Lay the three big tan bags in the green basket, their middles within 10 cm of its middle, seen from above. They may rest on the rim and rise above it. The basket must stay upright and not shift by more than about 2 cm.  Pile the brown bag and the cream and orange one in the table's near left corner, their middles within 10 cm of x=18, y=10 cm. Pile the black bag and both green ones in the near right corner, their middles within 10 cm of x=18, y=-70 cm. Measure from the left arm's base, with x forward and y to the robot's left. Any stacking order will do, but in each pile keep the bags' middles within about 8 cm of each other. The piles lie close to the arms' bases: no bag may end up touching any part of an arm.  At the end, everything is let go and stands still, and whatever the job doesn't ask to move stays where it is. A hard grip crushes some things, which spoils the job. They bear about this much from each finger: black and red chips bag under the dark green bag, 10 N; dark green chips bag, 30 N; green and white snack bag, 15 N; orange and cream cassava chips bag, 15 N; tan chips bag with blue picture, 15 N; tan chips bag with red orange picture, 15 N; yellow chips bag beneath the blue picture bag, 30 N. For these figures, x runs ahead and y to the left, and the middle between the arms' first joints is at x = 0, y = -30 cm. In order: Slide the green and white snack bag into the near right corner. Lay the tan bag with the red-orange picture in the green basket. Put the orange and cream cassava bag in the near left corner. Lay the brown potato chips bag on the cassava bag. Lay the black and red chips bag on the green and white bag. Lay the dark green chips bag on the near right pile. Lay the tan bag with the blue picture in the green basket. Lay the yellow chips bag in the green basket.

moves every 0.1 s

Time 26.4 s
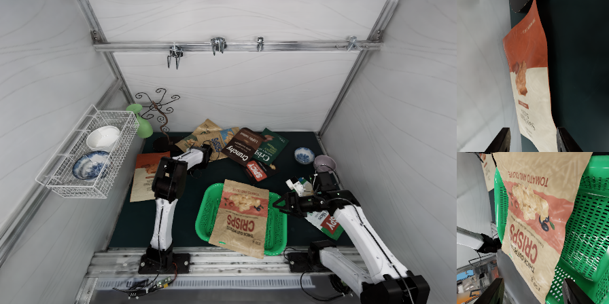C551 R552680326421560514560580499052 L431708394415547526547588494041

L480526500491479517500
L480516494490485516500
L483504486489491513500
L486497484489496511500
L488494483488499509500
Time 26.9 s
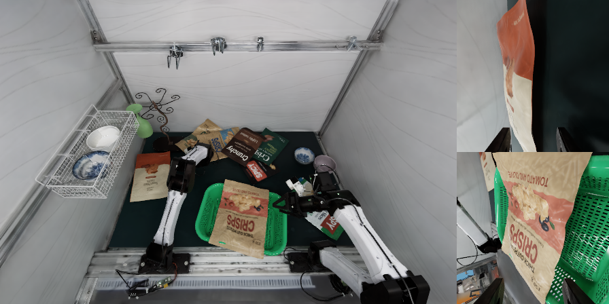C551 R552680326421560514560580499052 L428716397409541510541591502041

L489495486489500509500
L490496488489500508500
L490497489490501508500
L491499491490501506500
L493501492492501505500
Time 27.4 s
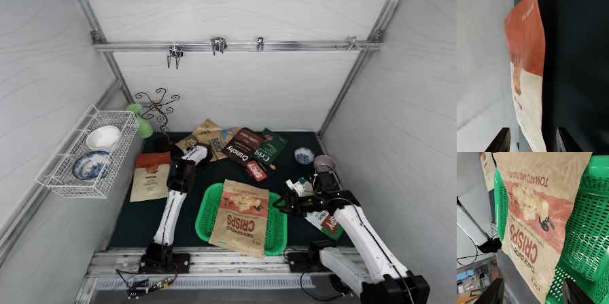C551 R552680326421560514560580499052 L427714396407536509536593499041

L496502493493500503500
L498503494494500502500
L500502497497500501500
hold
L501498500
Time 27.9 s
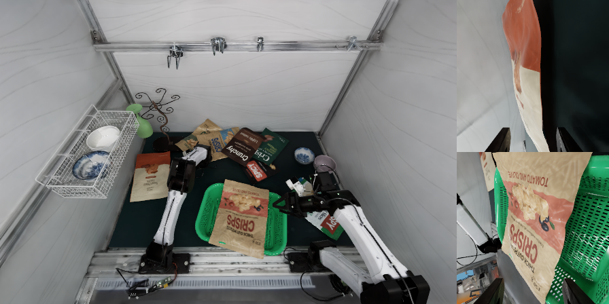C551 R552680326421560514560580499052 L425715394406534507534594493041

L501498500
L501498500
L501498500
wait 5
L501506500
L500513500
L496514499
L493514498
L490513499
L487507502
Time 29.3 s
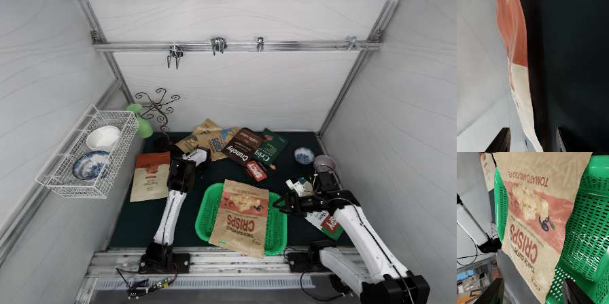C551 R552680326421560514560580499052 L424718392406532506532594489041

L482502504504500498500
L478503503505499497500
L475503503505499497500
L475503504506500497500
L478502505506500497500
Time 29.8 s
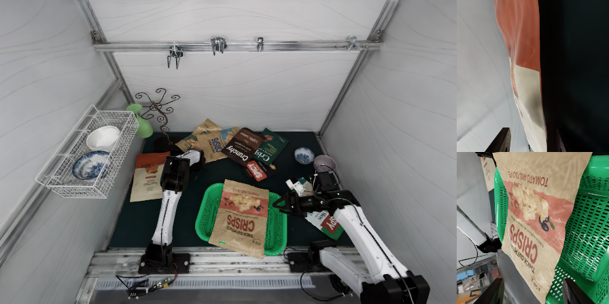C551 R552680326421560514560580499052 L416718390406532505532594488040

L479501506506500497500
L486497508506500497500
L492494508506500497500
L496491508506500498495
L498488507507500498495
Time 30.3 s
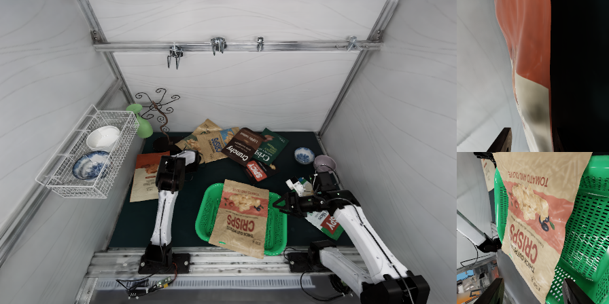C551 R552680326421560514560580499052 L411718390406533505532594488037

L496484506507500499495
L495480506507500500495
L493477506507500500495
L492476506507500501495
L491476505507500501495
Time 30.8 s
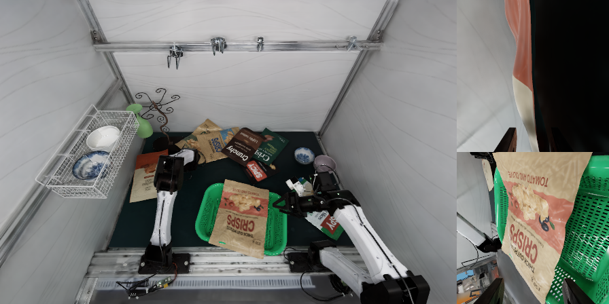C551 R552680326421560514560580499052 L410715390406533505532594489029

L490477506507500502495
L491479505507500502495
L492481506507500502495
L493483506507500502495
L494484506507501501495
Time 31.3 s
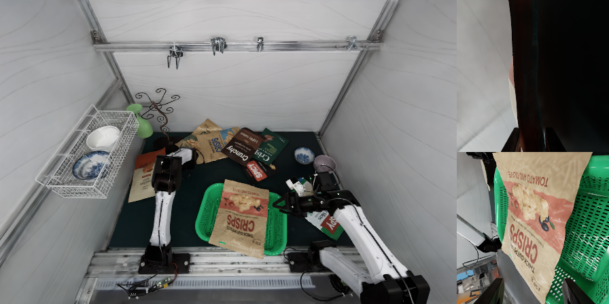C551 R552680326421560514560580499052 L408712390405531505531595489020

L494484506507501501495
L494484506507501501495
L496479508508500502495
L498476508507500503508
L503466508507500505500
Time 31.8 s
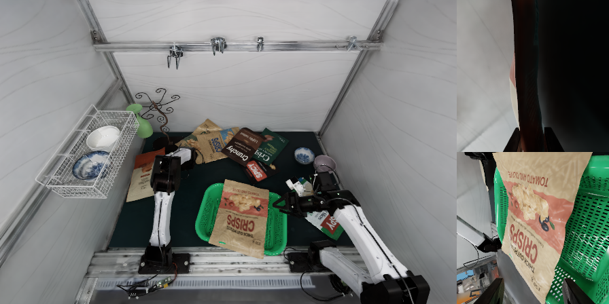C551 R552680326421560514560580499052 L408709390405530505530595488018

L509457510508500506500
L514453509507501507500
L518456506505501508500
L514474502501501507500
L507490499499501505500
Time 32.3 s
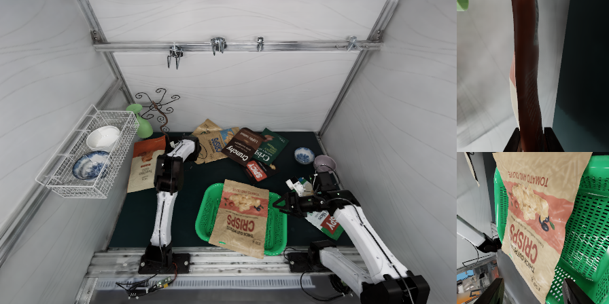C551 R552680326421560514560580499052 L413694394404525509525597500018

L500499493494500504500
L497500494493500504500
L497500495493500503500
L497500496493500503500
L497499496493500503500
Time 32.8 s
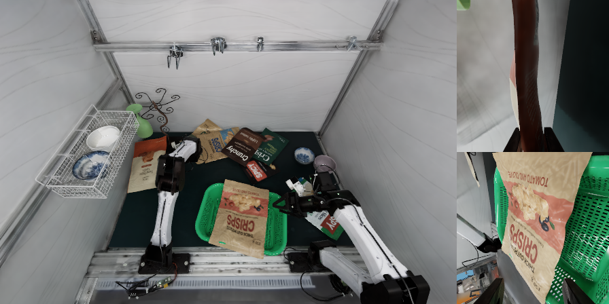C551 R552680326421560514560580499052 L414695393403523509523597500018

L497497496494500502500
L498496496494500502500
L498495495494499501500
L499496495494499501500
L499497494494499501500
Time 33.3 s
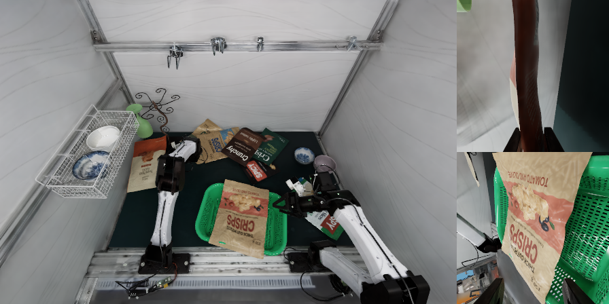C551 R552680326421560514560580499052 L413695394403522509522597501018

L499497494493500501500
L499497494493500501500
L502497483493502500500
L505496472492503499500
L509494458494506496500
L514486457504507493500
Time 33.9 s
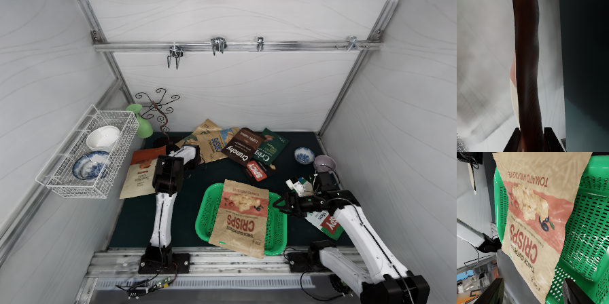C551 R552680326421560514560580499052 L412696381402521507519596479018

L518486456513509489500
L520494459519510486500
L519505458518511484500
L518511459518512482500
L518514461517513482500
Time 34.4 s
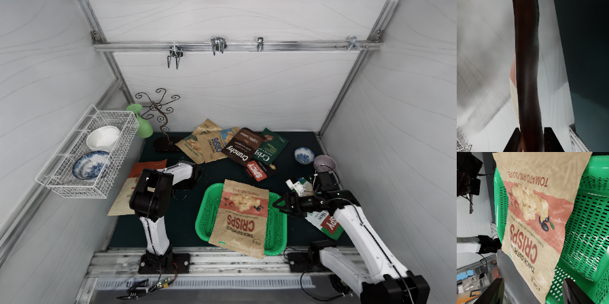C551 R552680326421560514560580499052 L415690354406528519522593471018

L518515462517513481500
L517516466516513481500
L517517467514512482500
L516518474513511483500
L516518480512509484500
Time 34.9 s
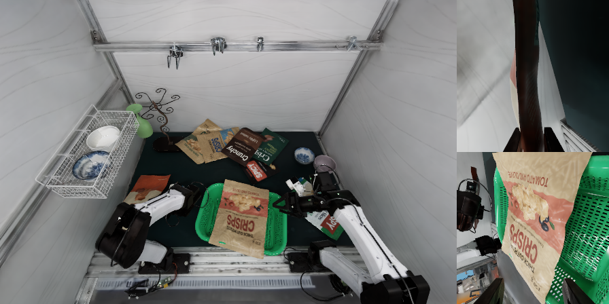C551 R552680326421560514560580499052 L417692334414538535527591468018

L514522492512505486500
L512526502512502487500
L510524509512500487514
L510521513513499486511
L511522516512499483520
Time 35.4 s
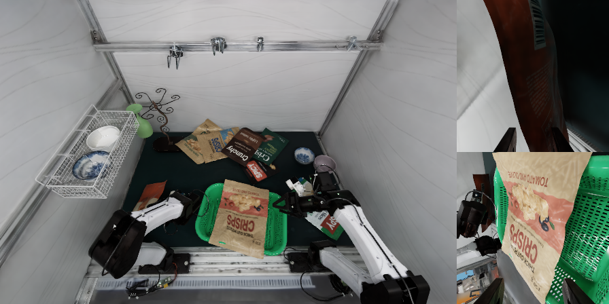C551 R552680326421560514560580499052 L417696329416541537528589465033

L511526516510500480514
L511536516507500475522
L512542518506500472515
L516547521505501470508
L520549524506503471500
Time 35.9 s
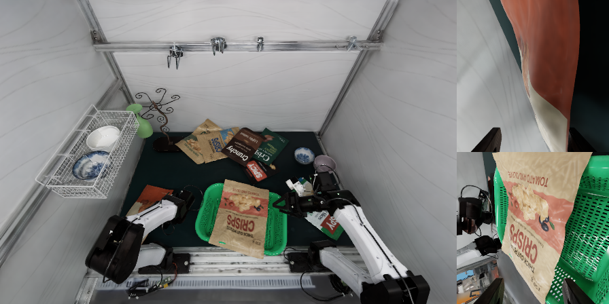C551 R552680326421560514560580499052 L415707326422557526545579458057

L530537523508504472500
L537525521509504474500
L545512518512503479500
L550503514514502483500
L548490515515500485500
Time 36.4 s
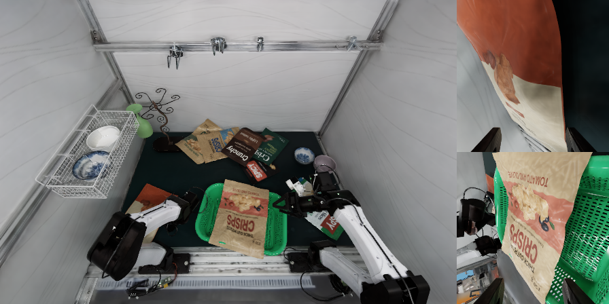C551 R552680326421560514560580499052 L424711325433569526552570451058

L542480513514496486500
L535471516513495487500
L532467516511495488500
L524480513509496489500
L519495510508497489500
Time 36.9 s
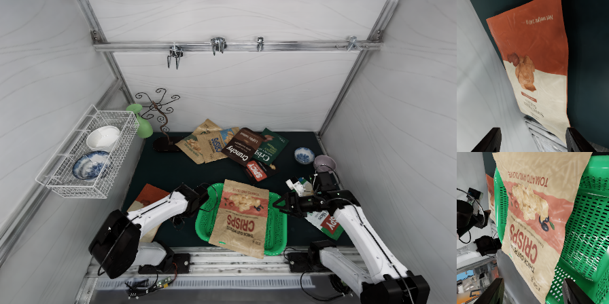C551 R552680326421560514560580499052 L432697328433569528555571456058

L515507508508498489500
L516511511509499488500
L518511514510499487500
L519512515510499487500
L518511516511500488500
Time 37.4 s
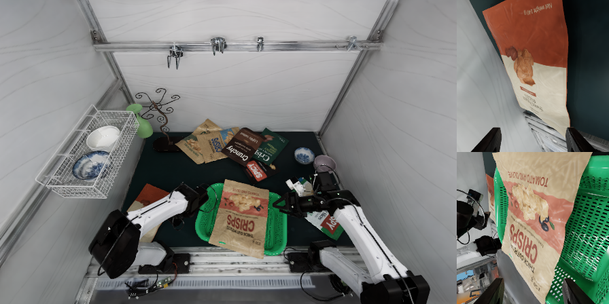C551 R552680326421560514560580499052 L432697326433570525556570455058

L517509516511500489500
L514508515511500491500
L512506514509500492500
L509504513507500494500
L507503511506500496500
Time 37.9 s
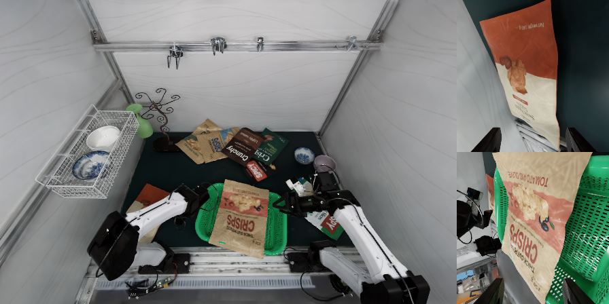C551 R552680326421560514560580499052 L435699328438573530561568460058

L505501508504500498500
L503501505
L501500503
hold
hold
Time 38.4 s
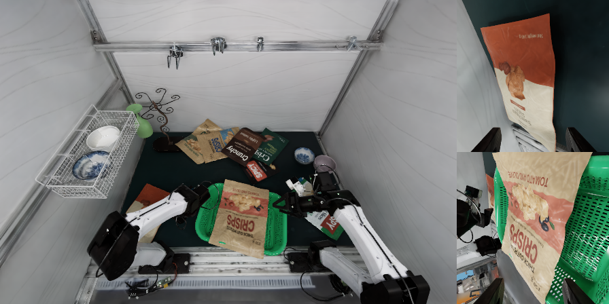C551 R552680326421560514560580499052 L436700330440573532563568462058

hold
hold
hold
hold
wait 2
L490510495502496496495
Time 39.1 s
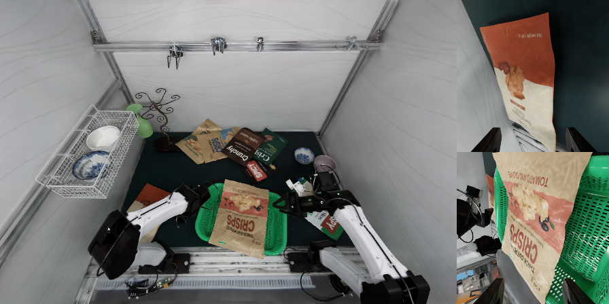C551 R552680326421560514560580499052 L436700330440573531563568462057

L482521491503491491495
L464527481504487485495
L455527476504485480495
L450520473504487476495
L451514473503492476495
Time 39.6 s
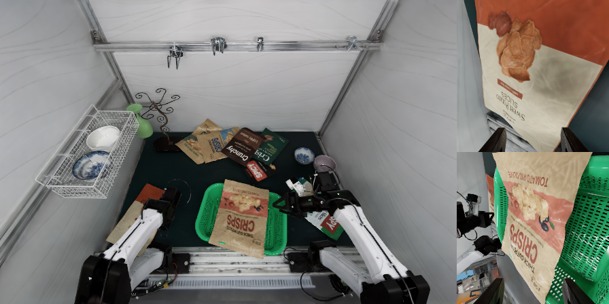C551 R552680326421560514560580499052 L415707318446582518582556489048

L455508472500499475495
L459506471499507475495
L469505468497515473495
L475500470500520472495
L488499474501525475495
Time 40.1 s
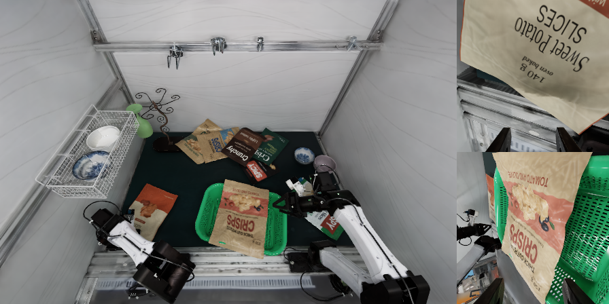C551 R552680326421560514560580499052 L397709295475597502597525506039

L501503475502527478495
L512506482502526483495
L515504487503522488495
L510501498504517493495
L505499504505512497495
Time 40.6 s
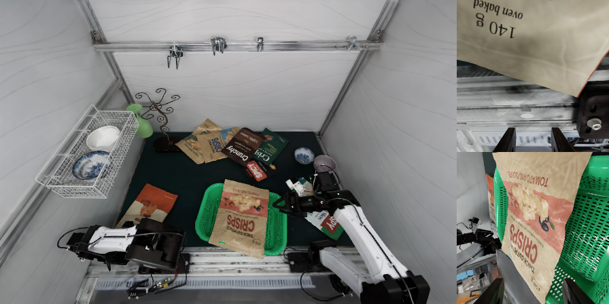C551 R552680326421560514560580499052 L399711285496600501599504487030

L502499509506508499495
L500498509506505500495
L500498509506504500495
L500498509506503500495
L499498507506502500495
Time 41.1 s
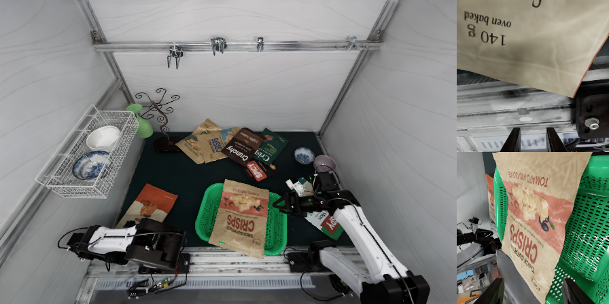C551 R552680326421560514560580499052 L399711286497600503598503482021

L499498505504501501495
L499499503502501501495
L499500502501501501495
hold
hold
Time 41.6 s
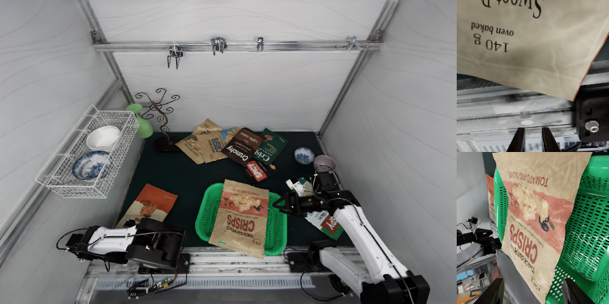C551 R552680326421560514560580499052 L399711287497600507598504481014

hold
hold
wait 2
L499510498
L499520497
L500527497
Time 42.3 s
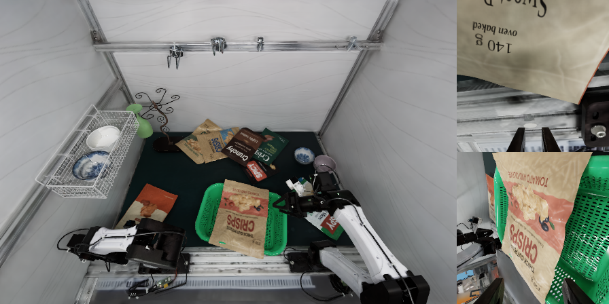C551 R552680326421560514560580499052 L399713287496600507598505481014

L501529497
L499522500
L498517503
L500510508
L503507513
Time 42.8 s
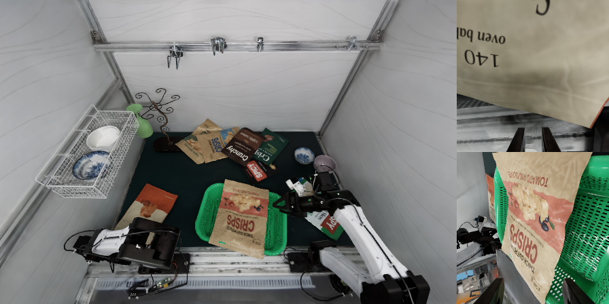C551 R552680326421560514560580499052 L398719289495600507598506479014

L506505517
L508504517499496498500
L509504518499495498500
L508504518498494498500
L507504514498494498500
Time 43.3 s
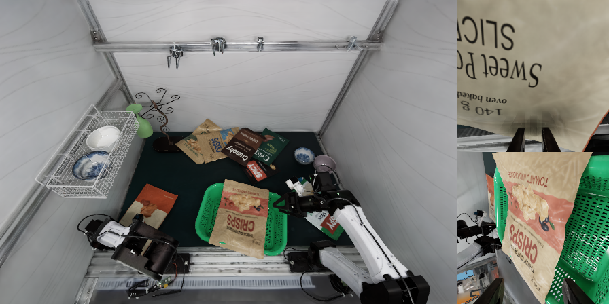C551 R552680326421560514560580499052 L400720297495600507597506477014

L504504510498493498500
L503498505500494498500
L502492501501496498500
L507473506501497498509
L512456512501498498509
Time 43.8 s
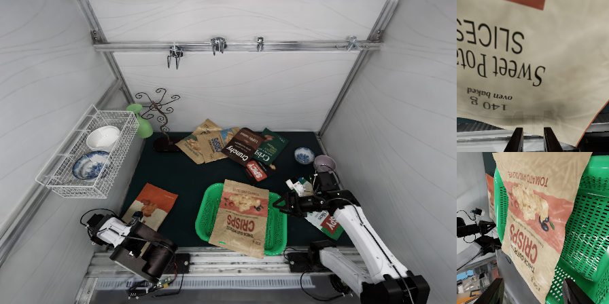C551 R552680326421560514560580499052 L400715300494600506598507480020

L512463510500498498505
L513481501499497496500
L514500493497496493500
L511503493497496495500
L506502495498496497500
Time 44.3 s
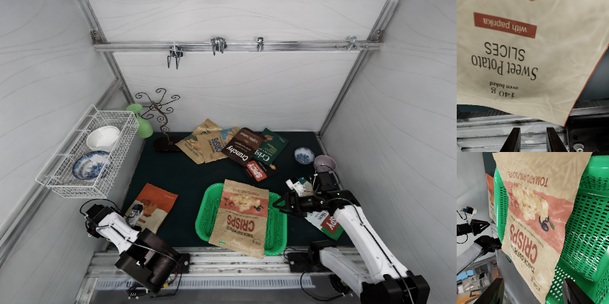C551 R552680326421560514560580499052 L402708302495600507598507479022

L505502496498497497500
L503502497499498498500
L502502498
L501502499
hold
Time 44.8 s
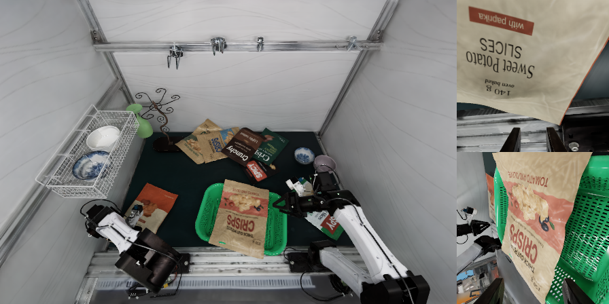C551 R552680326421560514560580499052 L403708302496600506598505481022

hold
hold
hold
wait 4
L494503487503504502495
L489506473506508503495
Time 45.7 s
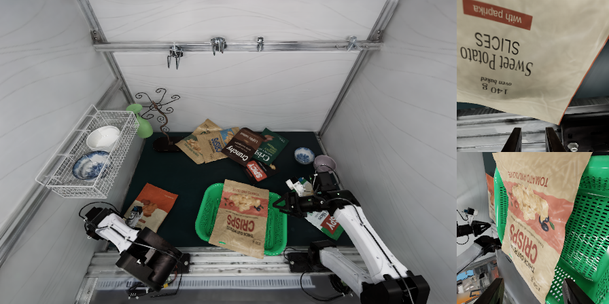C551 R552680326421560514560580499052 L403709299497600507599504484019

L490505477506509504500
L489508480508516503500
L487514482511521502500
L488515481510517501500
L491521492507517503500
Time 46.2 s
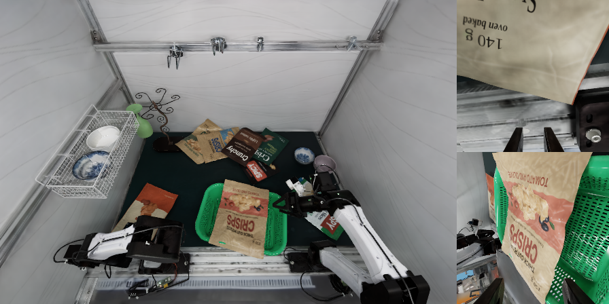C551 R552680326421560514560580499052 L400715286500599516598503480018

L493525503505516504500
L494519505503511505500
L491514505502507505500
L489510505501504505500
L491506508501503504500
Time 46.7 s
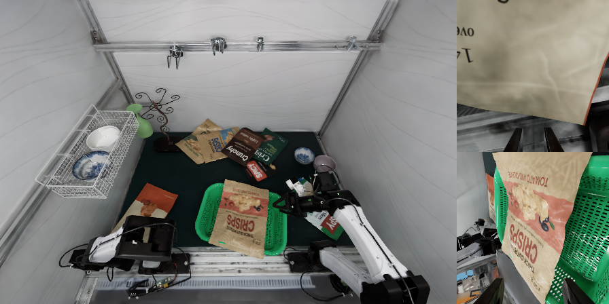C551 R552680326421560514560580499052 L400722287501598518595505471018

L494503510501502503500
L493502515502502503500
L493502518502501502500
L500500500500500500500
L500500500
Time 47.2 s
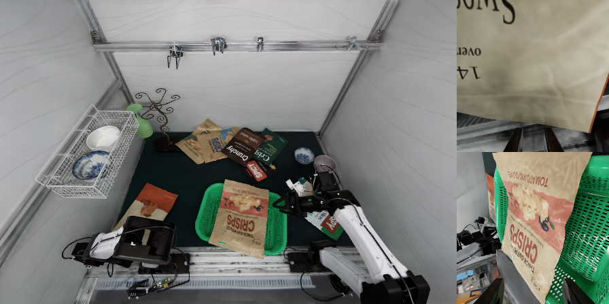C551 R552680326421560514560580499052 L399722289500599517595505468018

L501500498
hold
hold
hold
hold
hold
